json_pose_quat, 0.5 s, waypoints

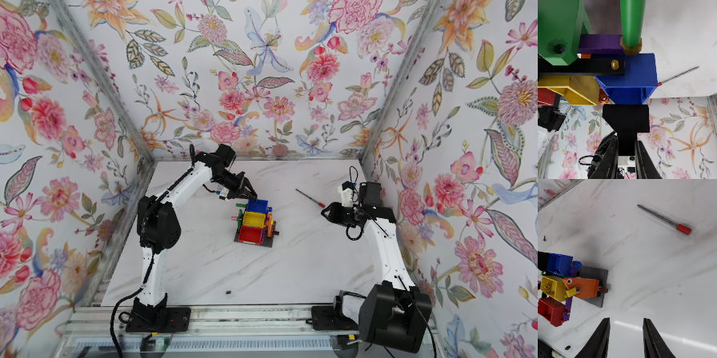R 300 -277 189, 50 43 -75, 0 -86 -50, 31. L 388 -1 181, -12 -73 -68, 99 -17 0, 17. Camera -120 -61 901, 64 0 -77, -1 -100 0
{"right": {"position": [0.300, -0.277, 0.189], "rotation": [0.252, -0.932, 0.068, -0.252], "gripper": 0.031}, "left": {"position": [0.388, -0.001, 0.181], "rotation": [0.260, 0.701, 0.589, -0.306], "gripper": 0.017}}

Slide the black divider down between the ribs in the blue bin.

{"left": {"position": [0.387, -0.005, 0.193], "rotation": [0.274, 0.694, 0.581, -0.324], "gripper": 0.000}}
